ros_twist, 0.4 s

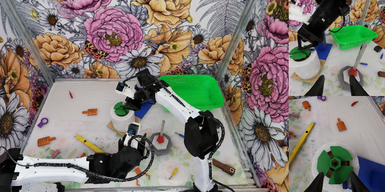R 391 28 189, 18 69 -70, 97 -24 1, 45. L 199 -38 231, 89 -36 -27, -37 -93 2, 42. Camera -145 -50 876, 65 -1 -76, -2 -100 0

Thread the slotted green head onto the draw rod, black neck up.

right_twist: {linear: {x: -0.002, y: 0.021, z: -0.026}, angular: {x: -0.01, y: 0.03, z: 0.02}}
right_gripper: {position: 0.046}
left_twist: {linear: {x: 0.000, y: 0.000, z: 0.000}, angular: {x: 0.00, y: 0.00, z: 0.00}}
left_gripper: {position: 0.043}
